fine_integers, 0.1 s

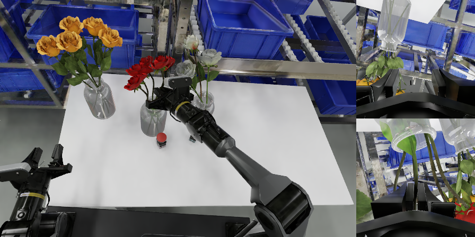R 409 22 263, 73 54 -43, -47 84 27, 5. L 189 325 210, 96 13 -24, -18 96 -22, 48. Camera -2 15 845, 48 -9 -88, 5 -99 13
40919,2213,26348,-3481,20375,5883,491,18923,32454,21035,-3245,17834,-637,4777

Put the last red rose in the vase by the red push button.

40634,2581,25097,-3395,20467,5979,0,18923,32452,21054,-3262,17809,-652,4828
